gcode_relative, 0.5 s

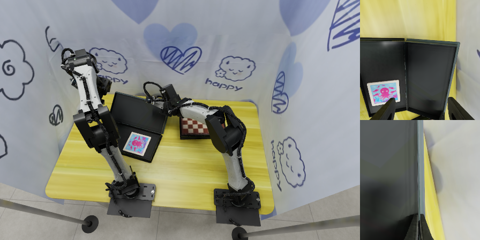R 430 142 96, 58 42 -70, 81 -20 55, 2. L 355 394 222, 25 4 -97, 95 -18 24, 63. Camera -185 24 889, 55 2 -83, 7 -100 2

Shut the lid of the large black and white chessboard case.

T1 G91 G1 X-39.6 Y6.0 Z39.0 A-4.0 B-18.4 C-0.4 S0.0
T2 G91 G1 X0.0 Y0.0 Z0.0 A0.0 B0.0 C0.0 S64.2
